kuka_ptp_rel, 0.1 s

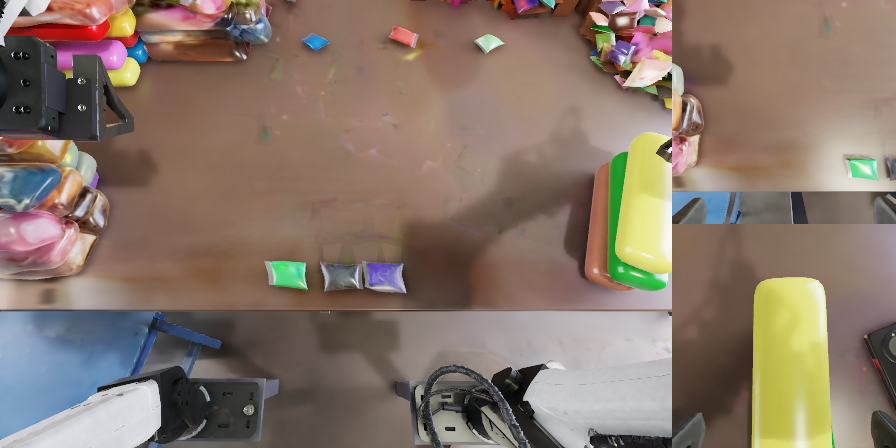R joints -48 100 84 -42 -12 -17, 327 -520 184, 51 -25 -83, -45 -89 -1, 94. L joints 12 78 98 -84 5 11, 275 261 315, 45 0 -89, 0 -100 0, 94. Camera 55 -1 549, 42 1 -91, 1 -100 0

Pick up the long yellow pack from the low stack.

R: PTP_REL {A1 -0.24, A2 0.47, A3 -2.87, A4 2.79, A5 -0.32, A6 -0.65}
